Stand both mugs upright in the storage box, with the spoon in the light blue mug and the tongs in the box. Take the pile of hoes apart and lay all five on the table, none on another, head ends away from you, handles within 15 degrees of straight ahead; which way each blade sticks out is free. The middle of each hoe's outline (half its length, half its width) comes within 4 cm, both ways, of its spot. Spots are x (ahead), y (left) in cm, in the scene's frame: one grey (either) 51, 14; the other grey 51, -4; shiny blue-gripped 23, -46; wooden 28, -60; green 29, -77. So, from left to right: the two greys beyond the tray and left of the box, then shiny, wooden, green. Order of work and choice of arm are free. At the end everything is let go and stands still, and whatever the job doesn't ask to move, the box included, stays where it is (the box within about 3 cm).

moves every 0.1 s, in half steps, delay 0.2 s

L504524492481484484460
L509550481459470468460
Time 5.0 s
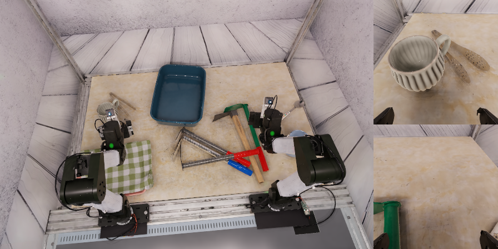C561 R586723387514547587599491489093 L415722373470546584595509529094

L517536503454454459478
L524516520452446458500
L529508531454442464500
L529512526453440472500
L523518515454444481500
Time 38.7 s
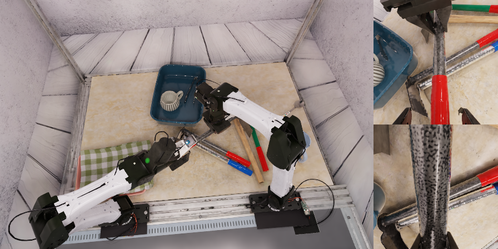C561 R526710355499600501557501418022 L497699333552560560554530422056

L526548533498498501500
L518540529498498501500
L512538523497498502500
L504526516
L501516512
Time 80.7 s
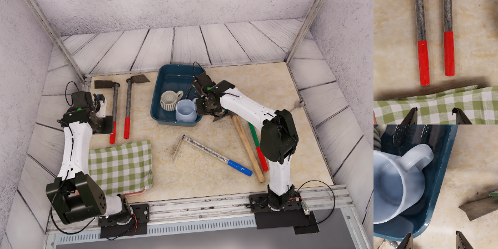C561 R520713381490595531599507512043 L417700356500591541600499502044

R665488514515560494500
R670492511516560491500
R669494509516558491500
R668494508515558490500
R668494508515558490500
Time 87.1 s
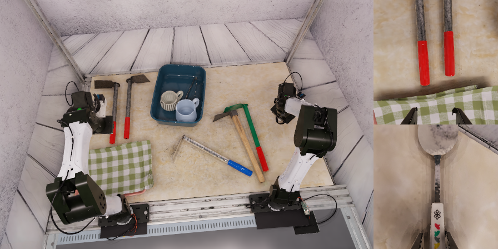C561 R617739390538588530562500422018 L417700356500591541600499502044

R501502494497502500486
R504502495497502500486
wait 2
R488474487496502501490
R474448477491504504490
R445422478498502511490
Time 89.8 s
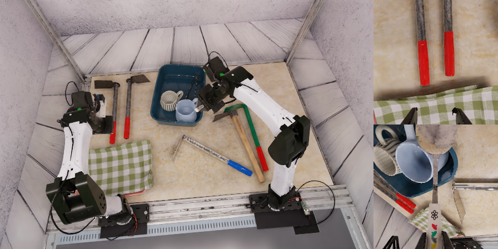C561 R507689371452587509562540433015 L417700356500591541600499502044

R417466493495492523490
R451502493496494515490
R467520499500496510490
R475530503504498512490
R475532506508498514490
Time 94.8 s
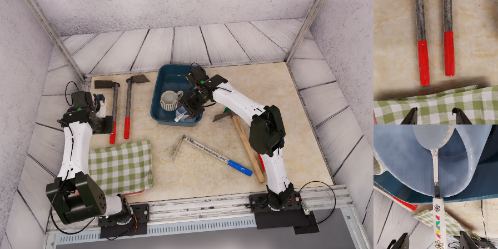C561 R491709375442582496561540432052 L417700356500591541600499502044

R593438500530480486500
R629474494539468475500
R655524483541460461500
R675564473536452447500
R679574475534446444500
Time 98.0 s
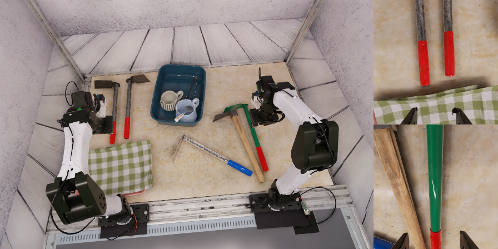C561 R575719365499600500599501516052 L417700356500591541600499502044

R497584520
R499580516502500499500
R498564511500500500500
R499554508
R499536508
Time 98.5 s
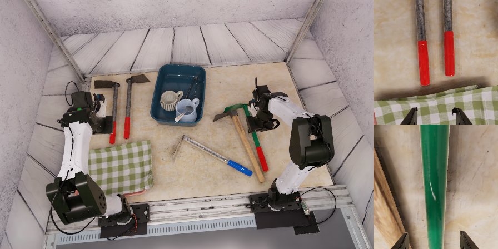C561 R575733365499600500599501516052 L417700356500591541600499502044

R499524508
R499516508
R499514506
R500514503
R498514501
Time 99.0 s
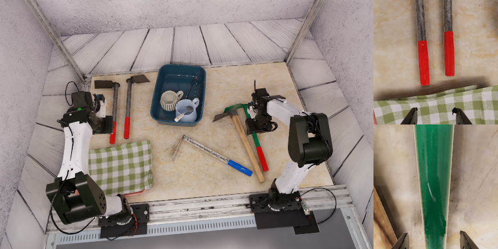C561 R575736365499600501599501516052 L417700356500591541600499502044

R498514501
R500508500
hold
hold
hold
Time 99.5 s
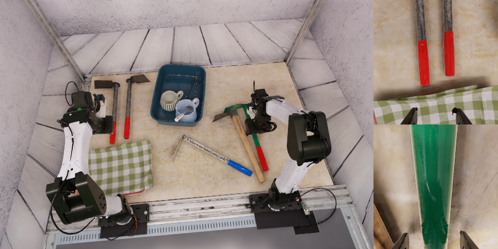C561 R575738365499600500599501516052 L417700356500591541600499502044

hold
hold
R499500498498500501460
R499500498497500500460
R500500500499500498468
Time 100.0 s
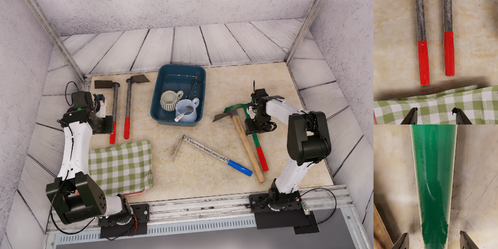C561 R575738366499600501599501516042 L417700356500591541600499502044

R500500500499500498479
R500500500498500501479
R499500498498500501479
R502468482492500499490
R506436467483500497490
R508402477489498498490
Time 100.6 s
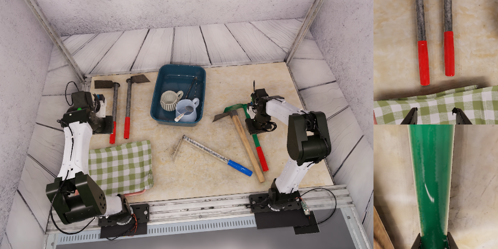C561 R575738366500600500599500516021 L417700356500591541600499502044

R510376497500496500490
R530382511508496501490
R549394514513494501490
R590430509510496500490
R618456507508494501490
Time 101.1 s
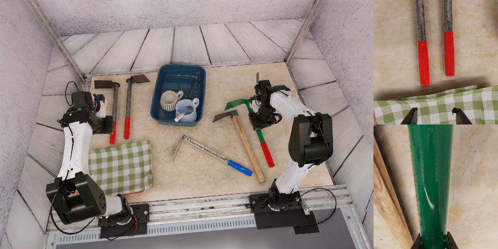C561 R578725366500600496599501517021 L417700356500591541600499502044

R641474507507496500490
R649482512509496499490
R648488517509496499490
R646498518506496498490
R631504524508498497490
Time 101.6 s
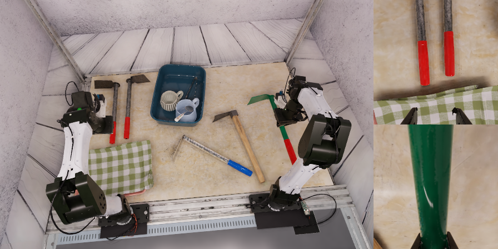C561 R605721367499600498599501511022 L417700356500591541600499502044

R614504529511498495490
R578518530513498493490
R551530530514496492490
R522542521511496495490
R509552509508496497490
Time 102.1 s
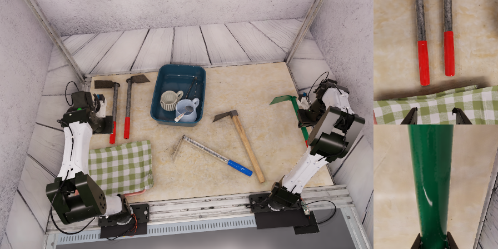C561 R628727368499600498600502506022 L417700356500591541600499502044

R500546500502498499490
R500534503
R504510509
R504498509506500498490
R503494505
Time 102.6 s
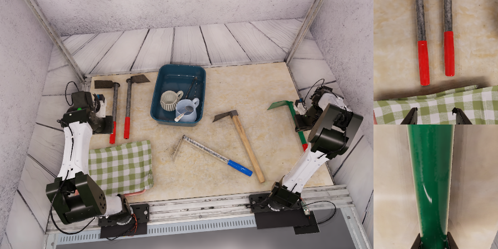C561 R629738369499600498600502508022 L417700356500591541600499502044

R502494503
R501494502
R501494502
R501494502
R500494503
R500494503
R500494503
R500494503
R500494503
R500494503
R500494503
R500494503
R500494503
R501494502
R501494502
R501496502
R501496502
R501496502
R501496502
R501496502
R501496502
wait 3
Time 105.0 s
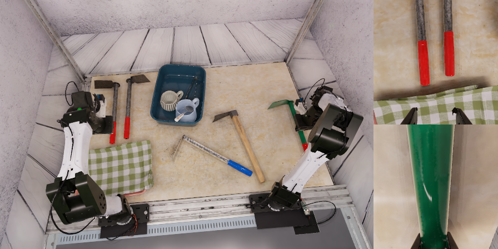C561 R630738370499600500600501508022 L417700356500591541600499502044

hold
R500500500500500500535
R500500500500500500535
R500500500500500500528
R499506498
R498510497
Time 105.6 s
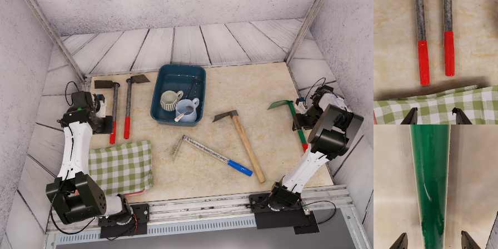C561 R630736370500600501600500508055 L417700356500591541600499502044

R498510497
R498510497
R498510497
R493478487492500503500
R486444478489500505500
R472424485496502501500
R459414495503502498500
R411430482503500498500
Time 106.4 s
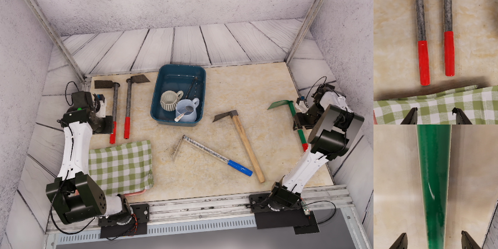C561 R629733369498600499600502508055 L417700356500591541600499502044

R370448473502498499500
R341470457497496500500
R334484447494498502500
R342486451496500501500
R347486455497500500500
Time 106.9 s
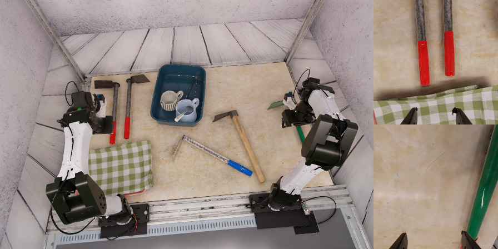C561 R612722366499600501599501514055 L417700356500591541600499502044

R361486457499500498500
R373488460499500498500
R398492465499502498500
R415494470499502498500
R438496475499502498500
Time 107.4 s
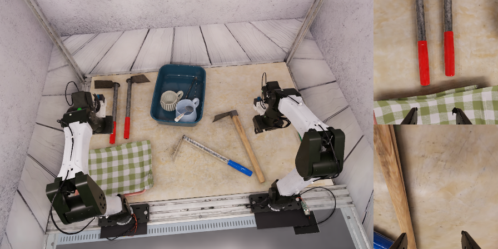C561 R577718358499600500597501526055 L417700356500591541600499502044

R452496481502500499500
R473496487
R487496492
R497496495502506499500
R499496496
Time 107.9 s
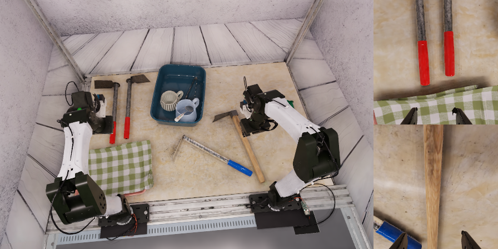C561 R565718355499600499596501529055 L417700356500591541600499502044

R499496496
R498496497
R499496498
hold
hold
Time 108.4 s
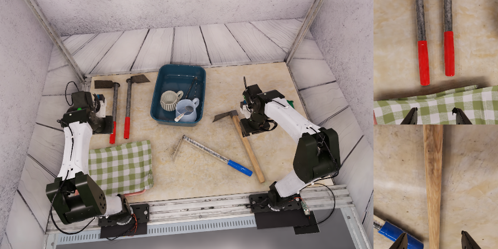C561 R565717354499600499596501527055 L417700356500591541600499502044

hold
hold
hold
R495528511504500502500
R491554521510500503500
R491576521508500501500
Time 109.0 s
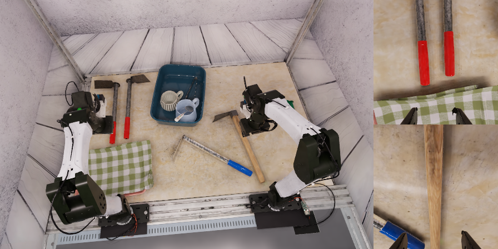C561 R565717354499600499596501527055 L417700356500591541600499502044

R490584524507500503500
R494582522503500500500
R494578516
R497564512500502500500
R500554507
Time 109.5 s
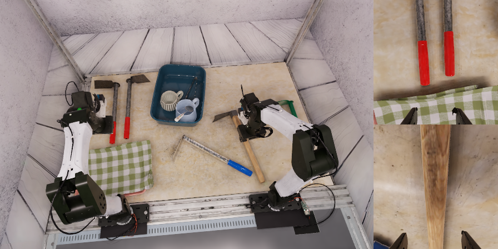C561 R564730354499600499596501527055 L417700356500591541600499502044

R499538508
R499526508
R499516508
R500514507
R501516504
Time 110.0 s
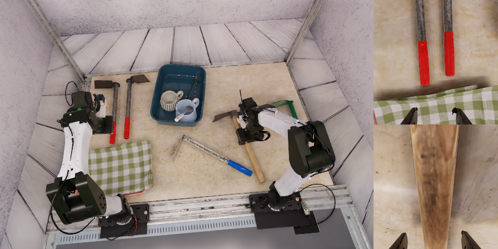C561 R564736354499600500596501526055 L417700356500591541600499502044

R501516502
R501512502
R501508502
hold
hold
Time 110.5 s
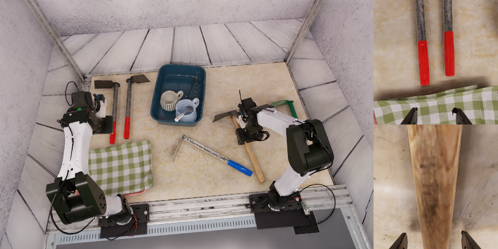C561 R564738354499600500596501526055 L417700356500591541600499502044

hold
hold
R502500499499500498460
R502500499499500498460
R500498500499500498464
